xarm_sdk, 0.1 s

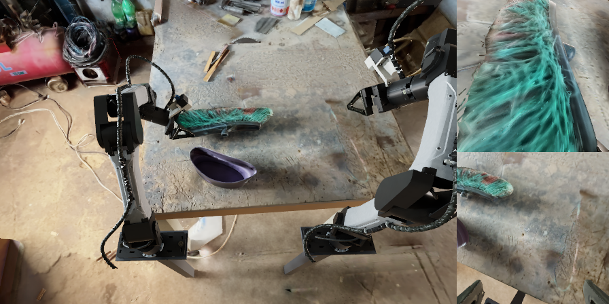R 286 -316 300, 45 31 -84, 37 -92 -14, 92. L 407 175 43, -3 -86 -51, -98 -7 19, 83. Camera -160 45 839, 50 0 -87, -3 -100 -1
right.set_servo_cartesian([285.7, -316.1, 299.6, -170.5, -31.7, 16.8])
right.set_gripper_position(843)
left.set_servo_cartesian([406.6, 175.1, 42.6, 159.7, -56.9, -68.5])
left.set_gripper_position(753)

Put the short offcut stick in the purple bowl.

right.set_servo_cartesian([285.6, -316.1, 299.7, -170.6, -31.7, 16.8])
right.set_gripper_position(850)
left.set_servo_cartesian([427.6, 177.9, 133.6, 154.8, -66.6, -58.6])
left.set_gripper_position(382)
